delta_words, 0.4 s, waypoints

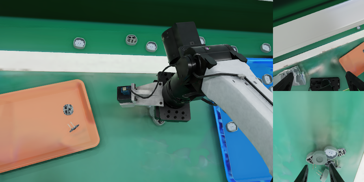R 232 658 219, 1 100 0, -2 0 100, 39. L -293 403 272, 13 88 45, 97 -1 -26, 94. Camera 705, 24 90 35, 97 -26 0

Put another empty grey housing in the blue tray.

R left 2 down 8 away 2 ccw 1 tipleft 1 close 1 L right 0 open 1
